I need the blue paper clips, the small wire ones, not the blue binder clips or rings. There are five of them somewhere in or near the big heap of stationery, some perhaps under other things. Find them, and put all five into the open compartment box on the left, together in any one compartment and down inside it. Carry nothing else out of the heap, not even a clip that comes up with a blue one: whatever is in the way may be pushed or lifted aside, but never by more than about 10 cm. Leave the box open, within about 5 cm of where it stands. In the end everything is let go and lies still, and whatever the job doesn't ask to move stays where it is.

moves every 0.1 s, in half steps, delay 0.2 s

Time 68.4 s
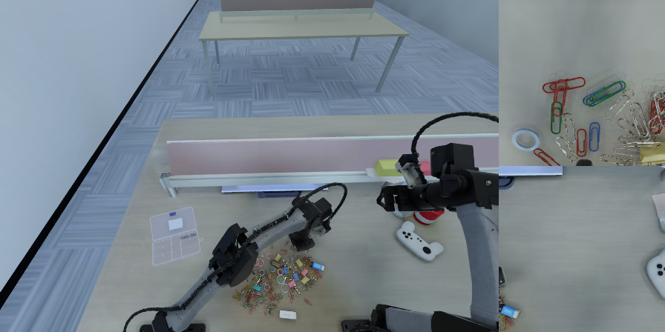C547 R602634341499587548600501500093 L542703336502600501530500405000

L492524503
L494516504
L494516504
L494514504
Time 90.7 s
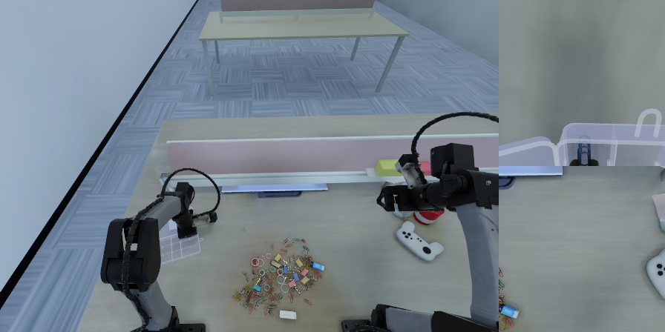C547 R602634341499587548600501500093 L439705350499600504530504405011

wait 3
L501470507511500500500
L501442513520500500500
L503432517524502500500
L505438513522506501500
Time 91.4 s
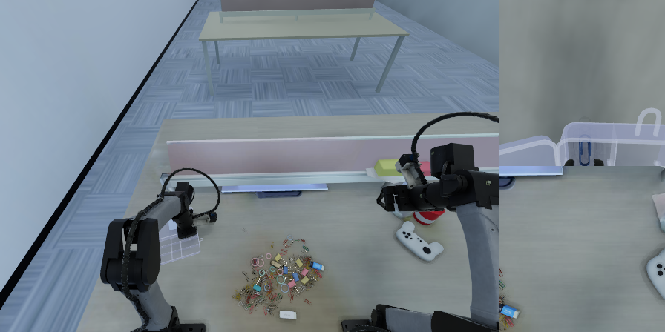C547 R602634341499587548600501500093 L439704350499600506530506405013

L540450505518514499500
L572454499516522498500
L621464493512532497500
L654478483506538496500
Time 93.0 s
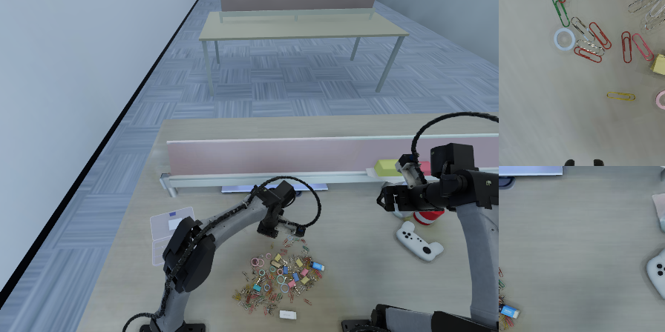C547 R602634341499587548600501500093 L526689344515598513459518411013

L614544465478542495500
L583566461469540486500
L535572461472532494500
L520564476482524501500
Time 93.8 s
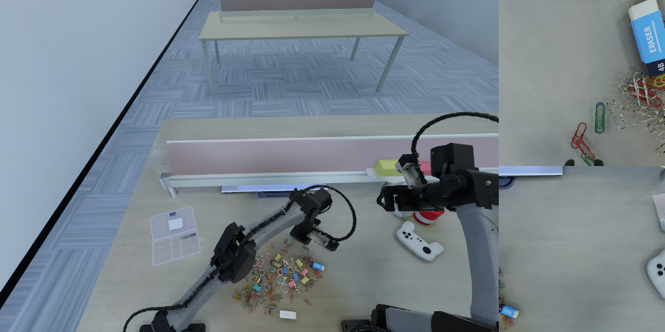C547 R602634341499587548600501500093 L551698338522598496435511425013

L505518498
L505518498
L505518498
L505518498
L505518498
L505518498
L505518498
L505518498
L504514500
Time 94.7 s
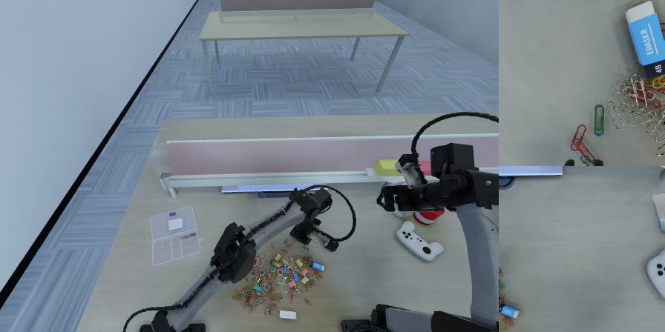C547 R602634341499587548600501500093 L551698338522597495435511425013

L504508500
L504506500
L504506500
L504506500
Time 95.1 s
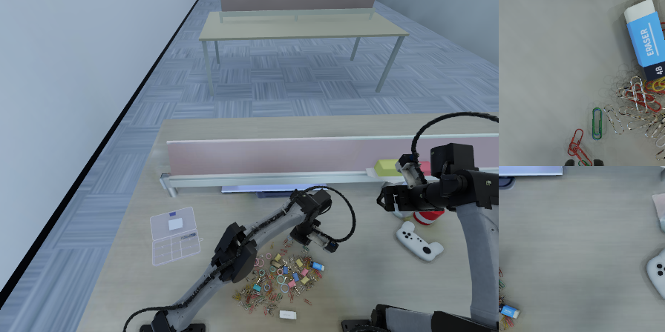C547 R602634341499587548600501500093 L551699338522597494434510425013

L504506500
L504506500
L504506500
L504506500
L504506500
L504506500
L504506500
L505508498498496499506
L506510496496492500506
L507512494509488509500
L505514494523484517500
L501518498533486519500
L501522494535490520500
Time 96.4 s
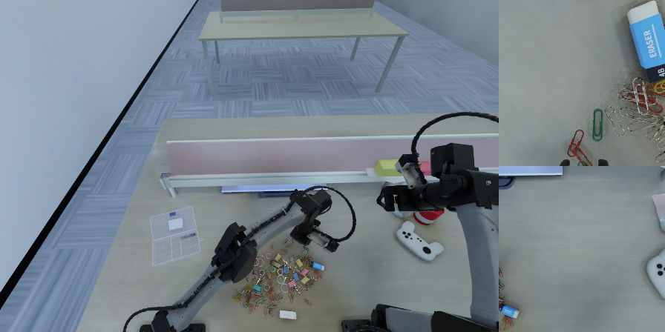C547 R602634341499587548600501500093 L551700338520598497437510423018

L497512501531492509500
L500490515529492498500
L504476521526492492500
L506480520519492491500
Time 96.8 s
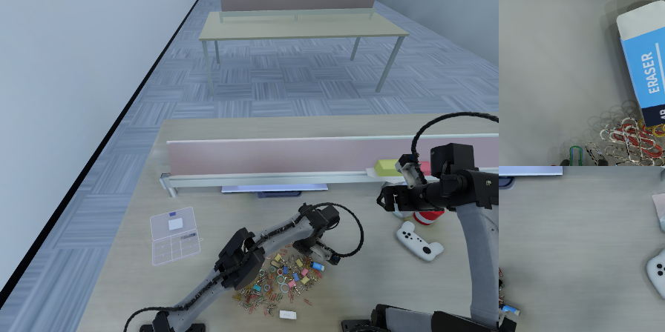C547 R602634341499587548600501500093 L550708334510599506436511424018

L506486516514494493500
L503492512510494498500
L500490509509496500500
L501492507509496500500
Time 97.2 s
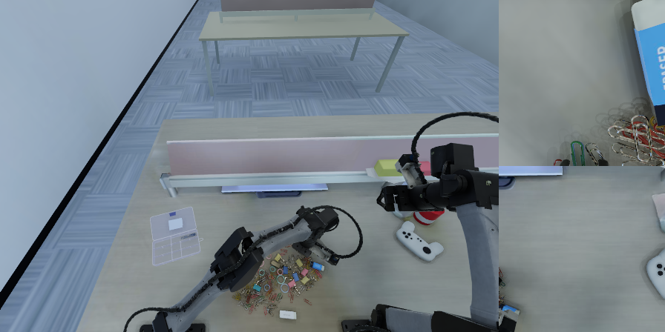C547 R602634341499587548600501500093 L550708336512599512437517424018

L499490506507496499500
L499492506507496499500
L498492505506496501500
L498492504506496501500
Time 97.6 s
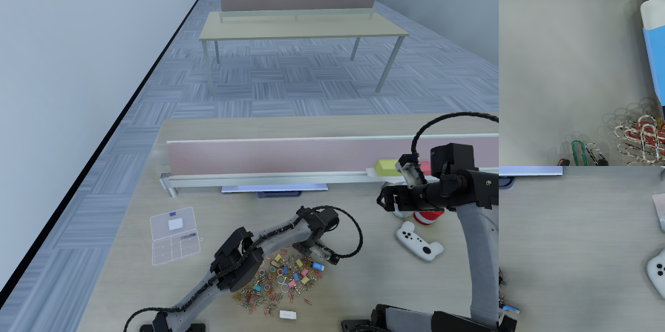C547 R602634341499587548600501500093 L551708336512598513437518424018

L497492503506496501500
L496492505506496501500
L496492505506496501500
L496492505506496501500
L496492505506496501500
L496492505506496501500
L496492505504496500500
L497492503
L497492501
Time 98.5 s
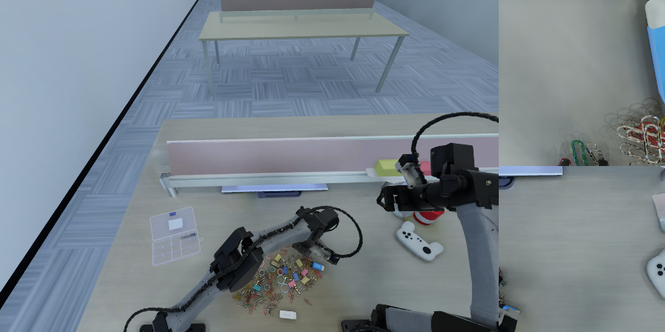C547 R602634341499587548600501500093 L551708336512598514438519424018

L498492499
L498492499
L496492505
L495492511
L496492509
L498492504
L500492504
L500492504
L500492504
L500492504
L500492504
L500492504
L500492504
L500492504
L500492504
L500492504
L500492504
L500492504
L501494503
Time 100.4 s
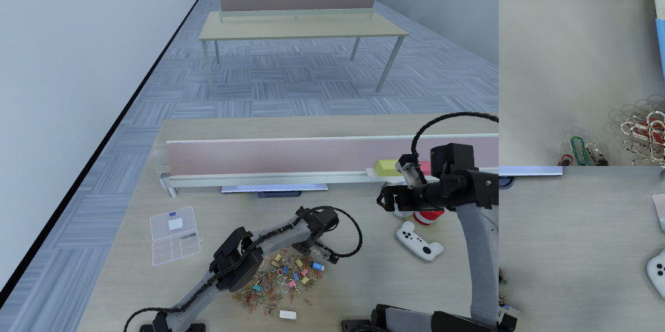C547 R602634341499587548600501500093 L550708337512598515439519423018

L502494501
L504494500
L505496498
L507496494
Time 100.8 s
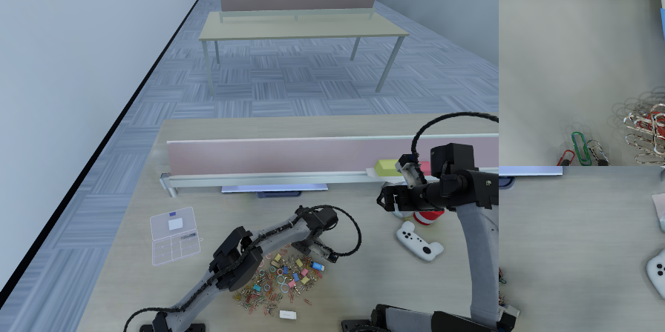C547 R602634341499587548600501500093 L550707338512598515439519423018

L509498489
L510498487
L509498489
L509498491
L508500492
L506500492
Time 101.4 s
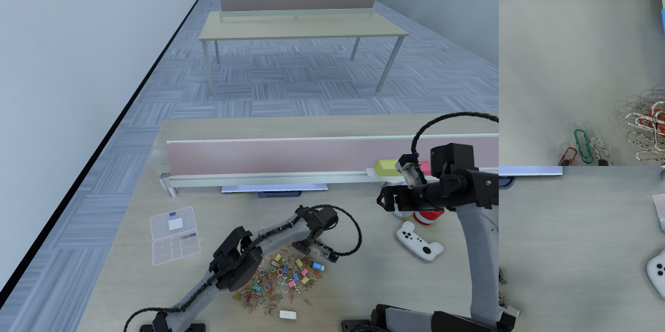C547 R602634341499587548600501500093 L550707338512598516439520423018

L506500492
L506500492
L506500492
L506500492
L507500490
L505500494
L505500494
L505500494
L505500494
L508500497
L508500501
L508502501
L503512497
L498520495
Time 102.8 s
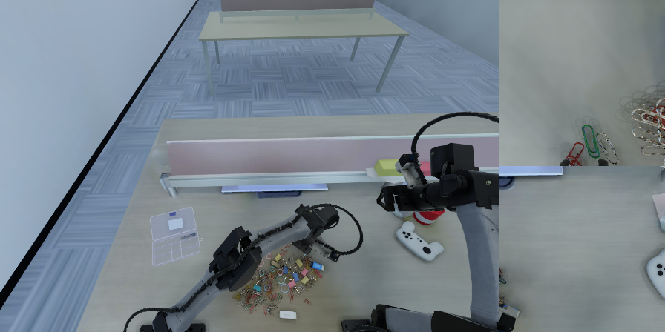C547 R602634341499587548600501500093 L551705339514598517439522423018

L498522495498500505500
L498522495
L500522496
L498524495
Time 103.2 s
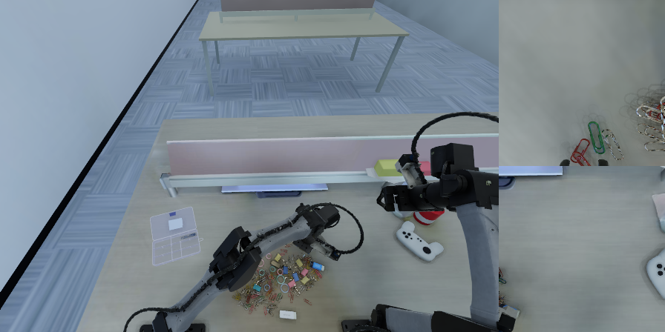C547 R602634341499587548600501500093 L551704339514598517439522424018

L498524495
L498526495
L498526495
L498526495
L498526495
L498526495
L499530493498500505500
L497532492495500506500
L497534492495500506500
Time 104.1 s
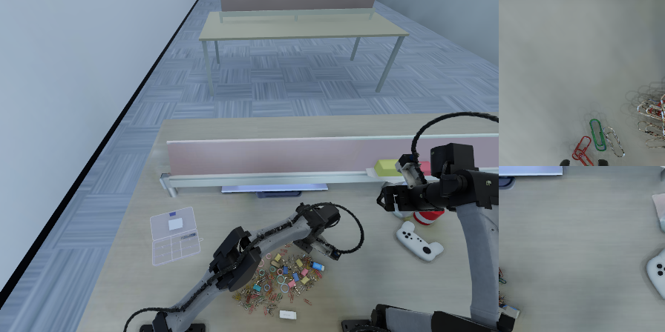C547 R602634341499587548600501500093 L551704339514598517439522424018

L496530494496500505500
L498526495496498505500
L498526495
L498524495
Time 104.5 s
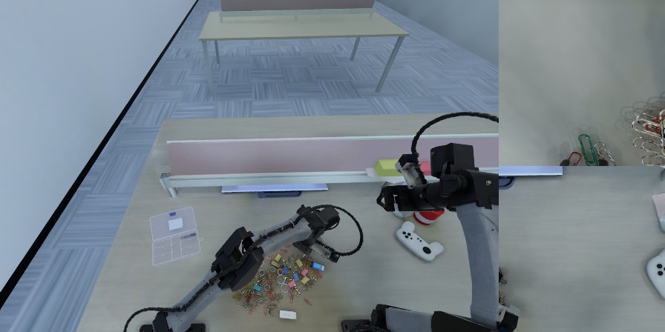C547 R602634341499587548600501500093 L551707338511598516439519423018

L497520497
L497520497
L498520495
L498520495
L498520495
L498520495
L497520497
L497520497
L498520495
L498520495
L497520497
L497520497
L499514497499502502482
L499506497499502502482
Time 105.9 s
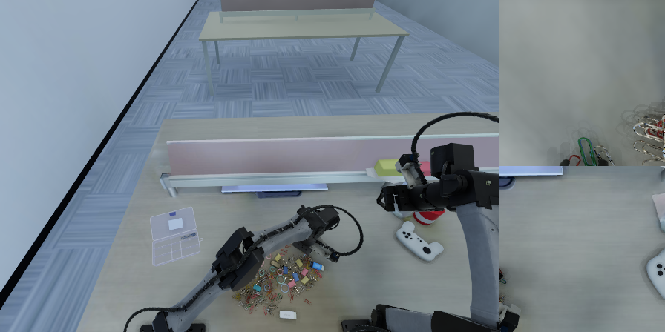C547 R602634341499587548600501500093 L551708338511598516439519423019

L499506497499502502495
L498506495
L498506495
L498506495
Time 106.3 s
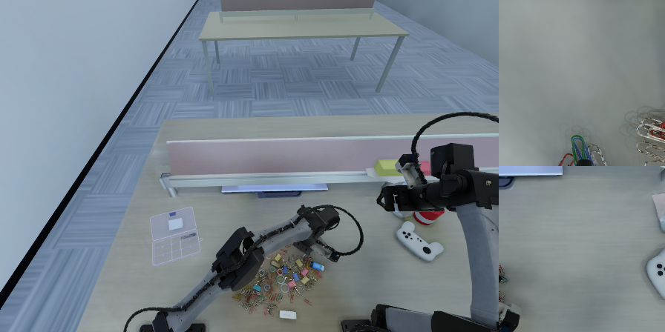C547 R602634341499587548600501500093 L551708338511598516440520423000

L501484498501502498500
L504462500503502493500
L508438501506502487500
L512412503509502484500
L499414502509502484500
L486420498509500484500
L468446494507500490500
L462468496504500491500
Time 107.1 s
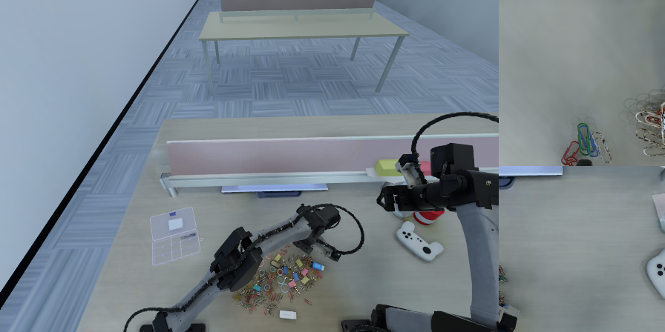C547 R602634341499587548600501500093 L551704338513598517440521423000

L471496502502502495500
L481512503501502498500
L491510509
L495508511502500496500
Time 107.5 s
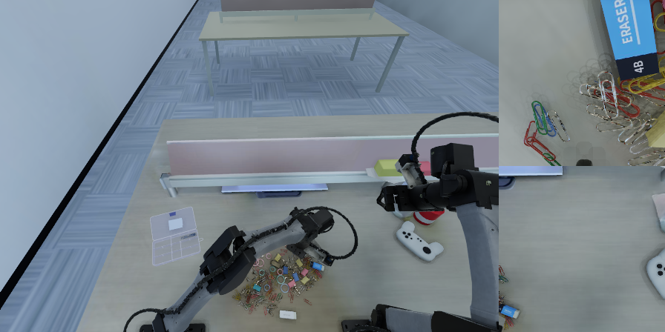C547 R602634341499587548600501500093 L544705334510598515439519423000

L497502512
L499492513
L499492513
L499492513
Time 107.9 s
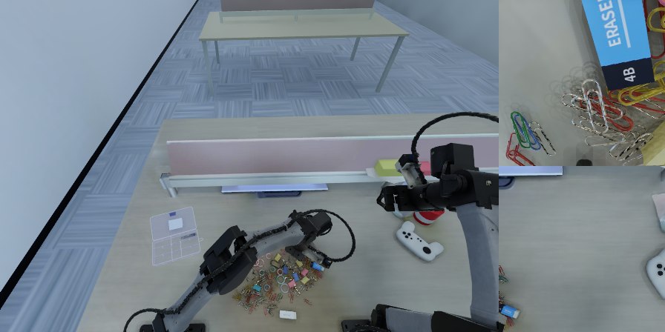C547 R602634341499587548600501500093 L543708334510598515439518423000

L497492512
L497492512
L497492512
L497492512
L497492512
L497492512
L497492512
L497492512
L498492510
L499494508
L499492508
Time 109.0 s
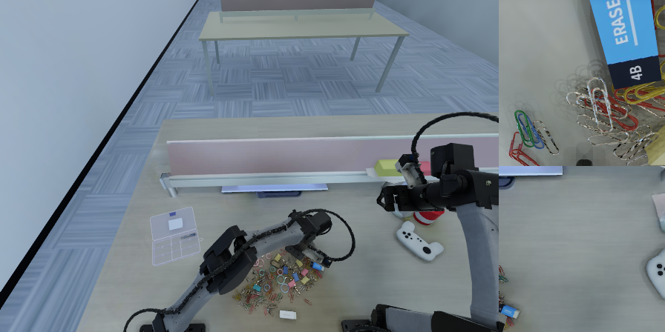C547 R602634341499587548600501500093 L544708334510598516439519423000

L499492508
L497494507
L499492508
L497492507
L497494507
L497494507
L497494507
L497494507
L500472509502502495514
L504450511505502489512
L507428510508500486509
L510408511511500481500
L525408513500504489500
